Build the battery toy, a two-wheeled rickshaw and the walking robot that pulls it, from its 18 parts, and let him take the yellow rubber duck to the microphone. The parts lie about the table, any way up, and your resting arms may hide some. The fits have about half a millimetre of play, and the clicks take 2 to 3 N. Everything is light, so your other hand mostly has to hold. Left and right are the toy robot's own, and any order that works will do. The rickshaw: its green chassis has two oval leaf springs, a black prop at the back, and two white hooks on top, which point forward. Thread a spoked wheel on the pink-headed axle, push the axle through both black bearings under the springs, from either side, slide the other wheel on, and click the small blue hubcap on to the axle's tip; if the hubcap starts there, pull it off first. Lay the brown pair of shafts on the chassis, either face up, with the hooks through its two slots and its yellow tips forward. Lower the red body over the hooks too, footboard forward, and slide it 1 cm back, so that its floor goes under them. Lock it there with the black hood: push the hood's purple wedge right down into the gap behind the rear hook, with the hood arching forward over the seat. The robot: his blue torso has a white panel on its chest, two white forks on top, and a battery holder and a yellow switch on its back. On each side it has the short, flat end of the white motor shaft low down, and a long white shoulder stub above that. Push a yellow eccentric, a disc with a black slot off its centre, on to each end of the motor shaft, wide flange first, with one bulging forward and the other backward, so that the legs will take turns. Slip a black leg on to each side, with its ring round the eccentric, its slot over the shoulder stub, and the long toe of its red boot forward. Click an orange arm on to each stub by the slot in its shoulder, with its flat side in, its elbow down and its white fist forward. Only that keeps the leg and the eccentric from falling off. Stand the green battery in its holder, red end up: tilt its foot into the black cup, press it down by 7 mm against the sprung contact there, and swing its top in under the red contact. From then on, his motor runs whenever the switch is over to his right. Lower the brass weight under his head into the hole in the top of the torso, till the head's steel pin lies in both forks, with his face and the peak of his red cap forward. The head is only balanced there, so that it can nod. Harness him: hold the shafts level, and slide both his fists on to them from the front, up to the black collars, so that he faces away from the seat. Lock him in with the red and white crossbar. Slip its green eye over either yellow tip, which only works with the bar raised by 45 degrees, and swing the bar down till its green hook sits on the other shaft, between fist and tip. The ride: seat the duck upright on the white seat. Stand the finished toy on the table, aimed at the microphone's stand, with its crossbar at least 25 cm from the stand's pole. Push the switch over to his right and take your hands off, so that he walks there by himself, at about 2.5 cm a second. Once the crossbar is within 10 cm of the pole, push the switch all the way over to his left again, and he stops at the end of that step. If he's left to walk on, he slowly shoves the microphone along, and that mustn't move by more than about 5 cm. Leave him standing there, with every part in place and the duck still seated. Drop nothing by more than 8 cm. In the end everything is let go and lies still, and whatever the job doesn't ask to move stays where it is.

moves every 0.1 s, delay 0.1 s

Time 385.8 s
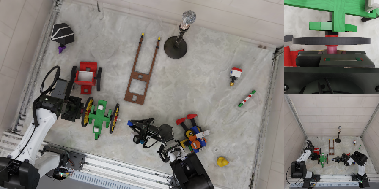C582 R486769253411525538478550416021 L432764270530595496473504404019

R496484508509500502490
R497484508508500503490
R497484508508500503490
R497484508508500503490
